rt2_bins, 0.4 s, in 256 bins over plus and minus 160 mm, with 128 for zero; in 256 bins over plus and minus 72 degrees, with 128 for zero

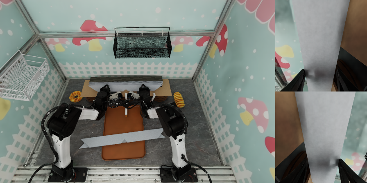R 531 -119 120, 98 3 -21, 21 1 98, 59. L 524 144 120, 98 2 -21, -21 -1 -98, 59. Camera -119 -75 894, 63 0 -78, 0 -100 0

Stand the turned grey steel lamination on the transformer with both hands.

0 132 128 124 128 128 128 107 131 128 123 128 128 128 105
